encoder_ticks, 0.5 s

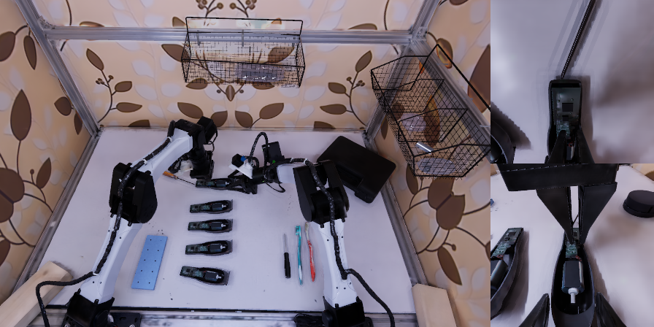R joints 17 137 90 -6 -58 -48, 455 -14 30, 5 91 -42, 100 -7 -1, 41. L joints -25 148 139 -75 7 -115, 465 68 40, 5 -14 -99, 100 -1 5, 5. Camera -146 -72 862, 64 1 -77, 1 -100 0
2237,3611,3071,1982,1393,1501,41,1761,3730,3625,1193,2128,743,5

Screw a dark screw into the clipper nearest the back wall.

2237,3611,3071,1982,1393,1501,36,1761,3720,3625,1194,2127,741,0
